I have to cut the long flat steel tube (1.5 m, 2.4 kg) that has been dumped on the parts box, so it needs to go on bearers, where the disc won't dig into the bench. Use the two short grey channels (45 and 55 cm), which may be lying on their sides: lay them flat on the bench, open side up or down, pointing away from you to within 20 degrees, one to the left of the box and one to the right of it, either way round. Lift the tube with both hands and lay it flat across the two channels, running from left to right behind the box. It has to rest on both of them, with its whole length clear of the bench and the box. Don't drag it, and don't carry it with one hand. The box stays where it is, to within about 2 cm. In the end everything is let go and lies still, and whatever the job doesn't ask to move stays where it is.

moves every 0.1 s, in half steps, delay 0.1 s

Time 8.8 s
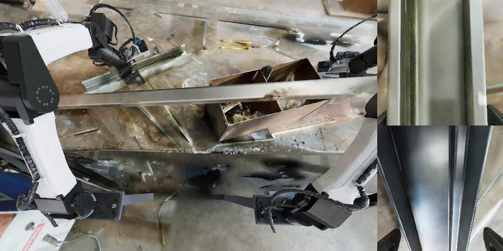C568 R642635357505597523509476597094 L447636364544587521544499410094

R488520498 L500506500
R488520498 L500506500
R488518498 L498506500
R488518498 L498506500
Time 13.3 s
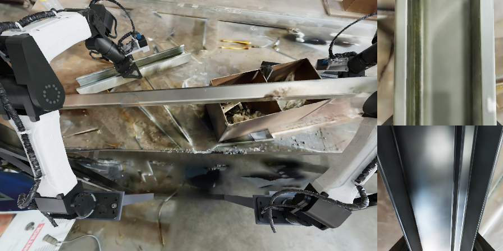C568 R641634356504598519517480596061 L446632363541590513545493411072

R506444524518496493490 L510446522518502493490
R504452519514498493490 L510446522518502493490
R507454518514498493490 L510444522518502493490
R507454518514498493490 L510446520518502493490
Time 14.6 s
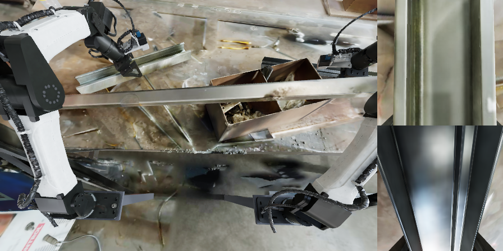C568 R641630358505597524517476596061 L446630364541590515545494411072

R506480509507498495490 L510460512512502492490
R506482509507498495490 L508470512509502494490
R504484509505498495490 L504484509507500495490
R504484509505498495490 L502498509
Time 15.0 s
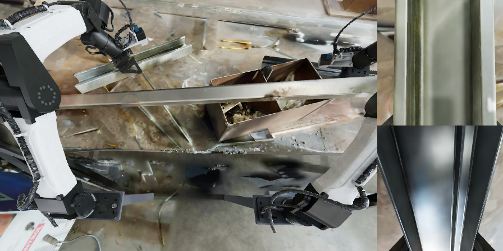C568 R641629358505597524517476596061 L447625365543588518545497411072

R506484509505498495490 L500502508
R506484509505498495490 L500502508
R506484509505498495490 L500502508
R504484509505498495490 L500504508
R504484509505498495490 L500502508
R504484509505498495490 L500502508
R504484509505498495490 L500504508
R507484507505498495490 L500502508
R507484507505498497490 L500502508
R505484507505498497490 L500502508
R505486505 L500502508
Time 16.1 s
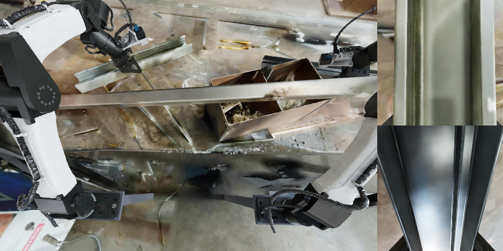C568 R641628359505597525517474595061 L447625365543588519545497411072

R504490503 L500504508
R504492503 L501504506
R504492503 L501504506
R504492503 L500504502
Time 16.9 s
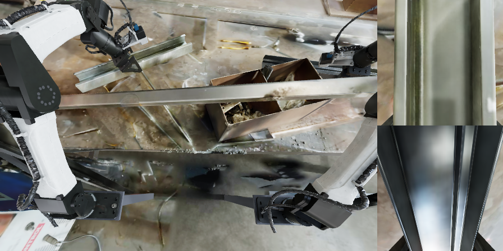C568 R641628359505597525516474595061 L447625366543588520545498411072

R504492503 L500504502
R504492503 L500504502
R502492502 L500504502
R502494502 L500504502
R502494502 L500504500
R502494500 L500506500
R502496500 L500506500
R500496500500514498490 L493502523502492500490
R499498496500526498490 L487500542504482501490
R496500491498542498490 L481496564506472501490
R493508484496554497490 L475504577506462501490
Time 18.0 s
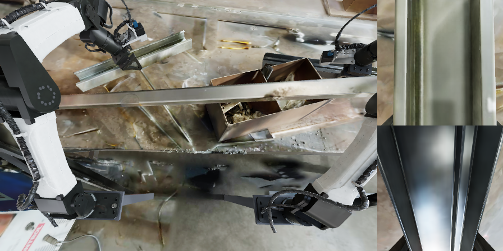C568 R641625360508596527521472594061 L448620370544586525549500413072

R490520478494562499490 L469524575504456503490
R491530472492566500490 L461550572499452506490
R494536470490568500490 L454568568495450507490
R496534469490570498490 L449570571496448509490
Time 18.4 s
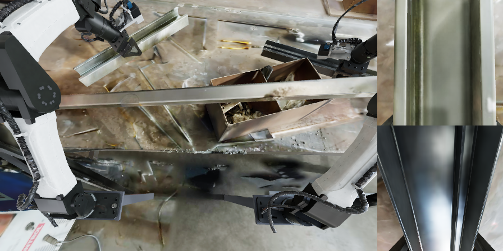C568 R637625358513596524544473586061 L447615377541584535564501423072

R497530465491572496490 L447562573500446510490
R496528460489572496490 L444550577504446509490
R494526458489570494490 L444540578508446510490
R493526454487570495490 L441536580510446510490
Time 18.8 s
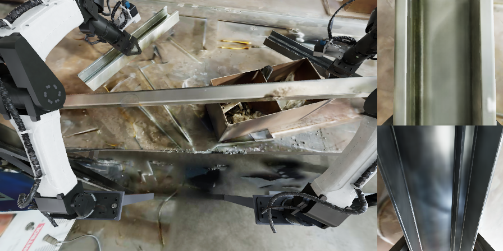C568 R635626358519596519567473569061 L443618381533586539579498438072

R491528445485570495490 L440538578512444511490
R489530441482570496490 L436542575512442511490
R488530436480570496490 L435544571510442512490
R487532432478570496490 L433548568510442512490
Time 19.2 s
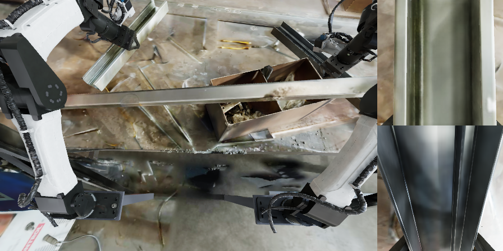C568 R631626356522597514584474548061 L440617386525585546590497456072

R487532430476570495490 L432550566509442514490
R488532428475570495490 L432548566509442514490
R488530428475568495490 L437558563511450516490
R491530431475566493490 L441570560513456517490
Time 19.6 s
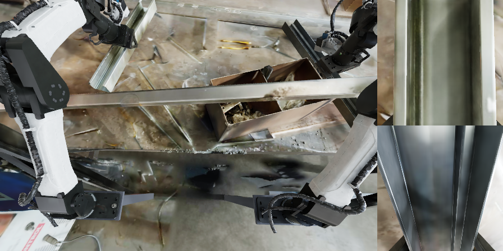C568 R627627353521597506595478522061 L436620388517587547597495476072

R498548440477556493490 L449584549511468516490
R502566449477544491490 L455600540507476518490
R507578456477530491490 L462610529503482517490
R508588459477520491490 L462614519498486518490
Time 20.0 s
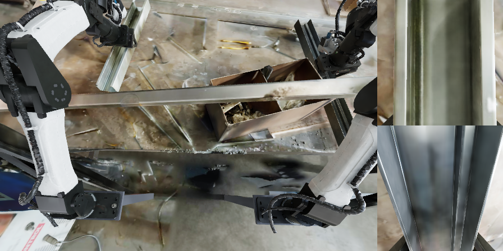C568 R625627351521598503598479501061 L435625389514586549598494483072

R508586461475514493490 L462602515496486518490
R508578461475510493490 L464588515498488518490
R509568465477508493490 L466574518501488516490
R509568465477506493490 L466570516499490516490
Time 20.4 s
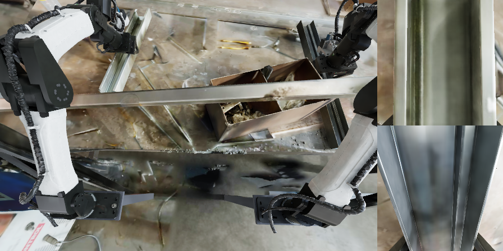C568 R625629352521598504598479498061 L435630388514588546598493483072

R507568463475506493490 L468566518501490516490
R506568458475506495490 L468566518501490516490
R505570456473506495490 L468566518501490516490
R505570456473506495490 L468566518501490516490
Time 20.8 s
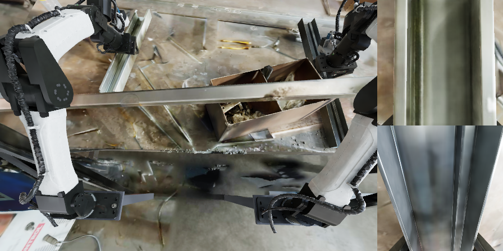C568 R626629353522597506598478498061 L435630388514588546598493483072

R505570454473506495490 L466566518501490516490
R505570454473506495490 L468562518501490516490
R505568454473506495490 L469548514501490516490
R505566454473506495490 L469530514503490515490
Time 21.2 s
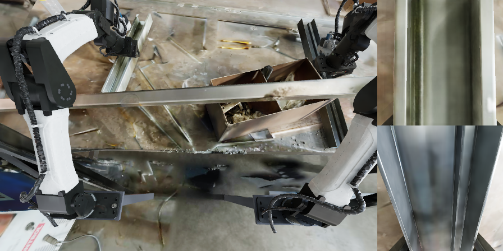C568 R626630353522597505598478498061 L434635388513589544598493484072

R507564456473506495490 L471522513505490515490
R507564456473506495490 L471520513505490515490
R507564456473506495490 L471520513505490515490
R505564456473506495490 L469518512503490515490
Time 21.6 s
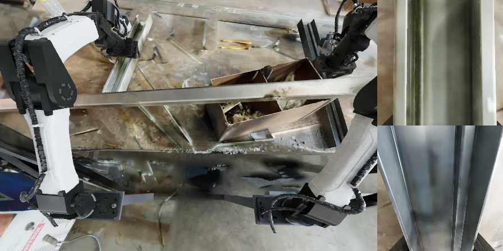C568 R626630353522597505598478498061 L434635389513588545598494484072

R507564456473506495490 L471518511503492515490
R507564456473506495490 L471518511503492515490
R507564456473506495490 L471518511503492515490
R507562456473506495490 L471518511503492515490
R507562456473506495490 L471518511503490515490
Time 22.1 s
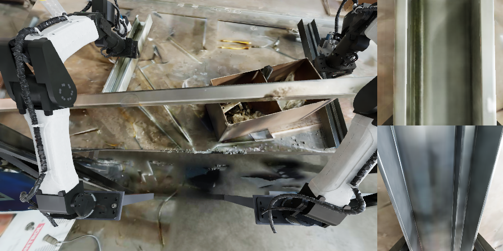C568 R626630353522597505598478497061 L434635389513589545599494484072

R507564456473506495490 L471518511504492513490
R507564456473504495490 L478518510504494511490
R507564456473504495490 L480516508502494509490
R507564456473504495490 L480514506502494509490
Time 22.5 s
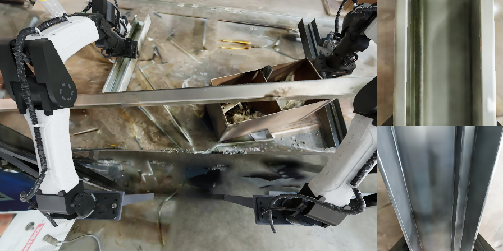C568 R626630353522597505598478497061 L433636389510588546599496485072

R507562456473504495490 L480514506502494509490
R507562456473504495490 L480514506500494508490
R506558460475504495490 L480514506500494508490
R507552465476504495490 L481514504500494508490
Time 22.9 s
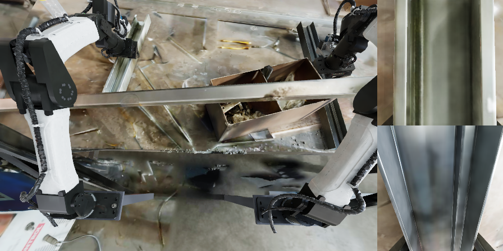C568 R626631352522597503598478497061 L433636389510588546599496485072

R507550467478504496490 L482512507500494508490
R507550467478504496490 L480512506500494508490
R507550467478504496490 L483512505500494508490
R507550467478504496490 L480512506500494508490
R507550467478504496490 L480512506500494508490
R505546466480504496490 L483512505500494508490
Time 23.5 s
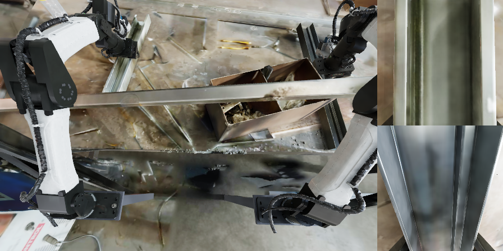C568 R626633351523597501597477497061 L433636389510588546599496485072

R503534474484502499490 L481514504500494508490
R499514484490502500490 L481514504500494508490
R499512485492500500490 L481512504500494508490
R500512488492500500490 L481514504500494508490
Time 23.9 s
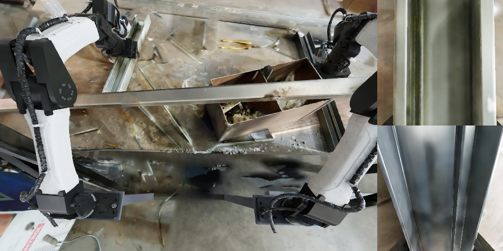C568 R626636349524597497597476498061 L433636389510588546599496485072

R500512488492500500490 L481512504500494508490
R501512486492500500490 L481512504500494508490
R500512488492500500490 L481514504500494508490
R500512488492500500490 L483512505500494508490
R501512486492500500490 L481512504500494508490
R501512486492500500490 L481512504500494508490
R501512486492500500490 L481514504500494508490
R501512486492500500490 L481514504500494508490
R501512486492500500522 L481512504500494508523
R500512488494500501522 L481512504500494508523
R500512490494500501520 L481514504500494508521
R488518489494500509500 L480530480488494510500
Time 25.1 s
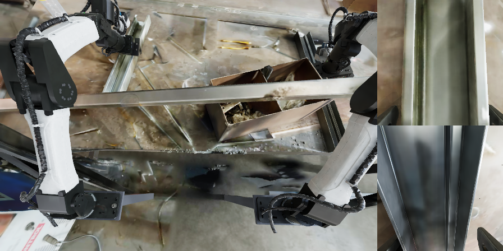C568 R628635349528596497596472497081 L433632395511583554599497485094

R488520489494500509500 L479544463480494510500
R488520489494500509500 L480548459476494509500
R484488491501500515500 L482524447473494511500
R482456490506498520500 L486496438473494511500
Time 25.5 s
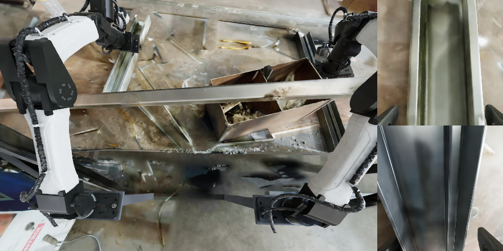C568 R628635349528596497596472497081 L433631396511582557599497485094

R480420488515502525505 L483470419471500513500
R476384487523506529505 L481456402469506514500
R480360488531512527505 L477470381464516517500
R480358488533518527500 L478498365456526518500
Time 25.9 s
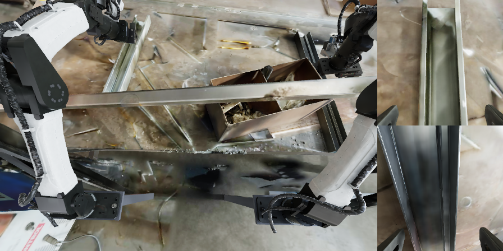C568 R629622349524597504597476492086 L433611394511577563599500483094

R474372485531524527500 L476538354447534520500
R473384484527526528500 L477564351443538521500
R467392479527530528500 L479576349441540521500
R466390475527532528500 L483572348441542521500
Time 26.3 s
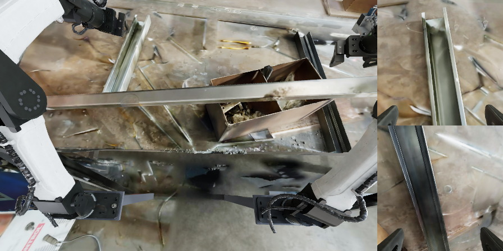C568 R629603349522596517595482476087 L431601384515579560595506468094

R456386467529536526505 L485560350445546520500
R452380466532538525505 L485556348445546520500
R439384459534538525500 L484556346445548520500
R429386455534538525500 L486558346443548519500
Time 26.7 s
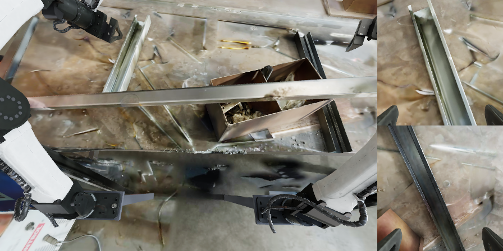C568 R627585344523594526589490456092 L430595374519582554586513451094

R416394451533540527500 L486562344441550519500
R400408448531538529500 L488562345441550519500
R389424441529538530500 L488560345441552519500
R391434435525540529500 L488554347442552517500
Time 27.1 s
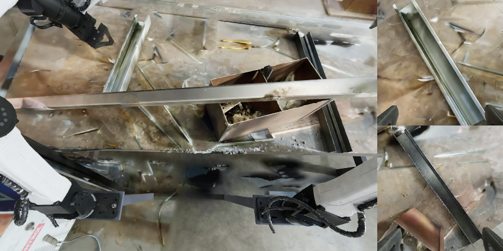C568 R616566336526588540579505439092 L428591364522586547572518433094

R395444432523544527500 L487552351442554517500
R400450431521546527500 L489546353442554517500
R408474431517550528500 L490542357444554517500
R418490433513552529500 L490538355446554516500
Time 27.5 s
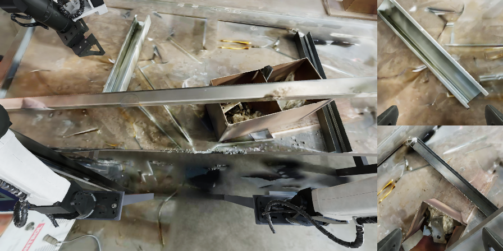C568 R600554327528583548564521426092 L426590354523591536553519418094

R429518435506552532500 L489542349446554516500
R437534438502552533500 L488546345446554516500
R446556442497552536500 L489558339446554516500
R450570445495552538500 L490574333442554517500
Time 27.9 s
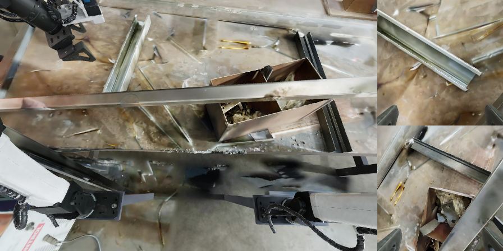C568 R589555318529584545542531415092 L425587346523592531531523408094

R459582451492548539500 L490588333442550517500
R463586458493544537500 L487590338444546517500
R467576469495536536500 L486586346445540518500
R463564482499530535500 L485578362450536517500
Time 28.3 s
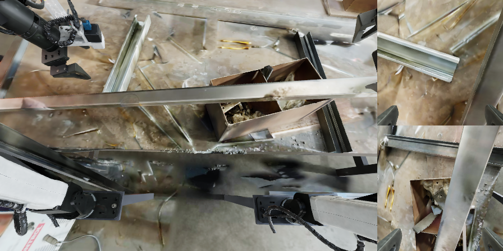C568 R586567309528590533516529406092 L425592332522595521510519402094

R463548493502522531500 L485572379452530515500
R464540497503514527500 L488568387453524513500
R469528500502506523500 L489560404455518511500
R471520502500502518500 L489554412455512509500
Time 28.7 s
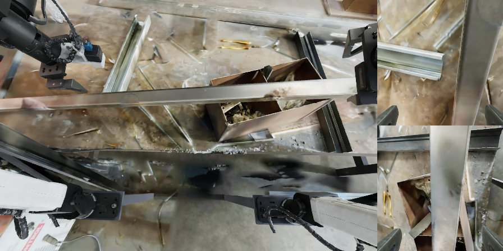C568 R584572307525592531503531405092 L425595326520596517499518402094

R475514503501498516500 L490552416456510507500
R475516501499496514500 L491552415454508507500
R475516501499496514500 L491552415454506507500
R476516499499494514500 L491552415452506507500
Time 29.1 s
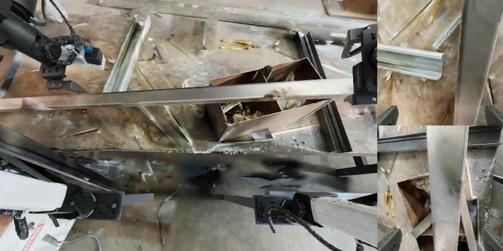C568 R584572308525592531501532405092 L425595327520596518497519402094

R476516499497494514500 L491552415452504507500
R476516499498494512500 L491552413452504507500
R478514500498494512500 L491552413452504507500
R478516500498494512500 L491552413452504507500
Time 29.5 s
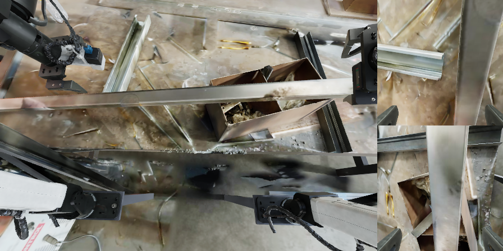C568 R584572308524592532501532405092 L425595327520596518497519402094

R478516500498494512500 L491552413452504507500
R480516500498494512500 L491552413452504507500
R480516500498494512500 L491544421456504506500
R480516498498494512500 L496532428460504504500
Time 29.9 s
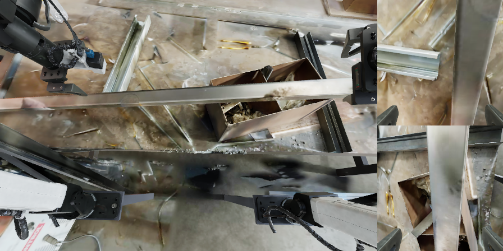C568 R584572308524592532501532405092 L424598325518597514496515401094

R478516498498494512500 L499524434463502501500
R478516498498494512500 L500522437465502501500
R480514498498494512500 L502522437464500499500
R480514500498494512500 L502522437464500499500
